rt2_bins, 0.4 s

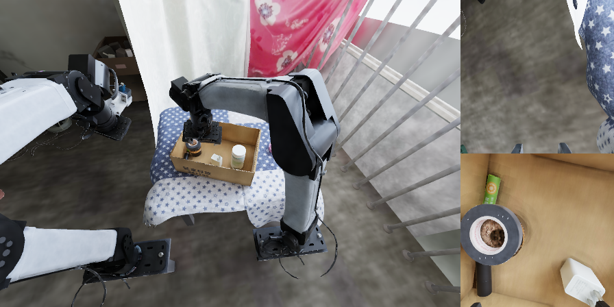R 329 16 121, 23 4 -97, -11 -99 -7, 78. L 329 282 192, 43 28 -86, -23 -89 -40, 27. Camera -65 -17 580, 59 -10 -80, -11 -99 4

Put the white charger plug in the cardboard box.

0 116 115 123 125 139 76 42 128 128 128 128 128 128 183
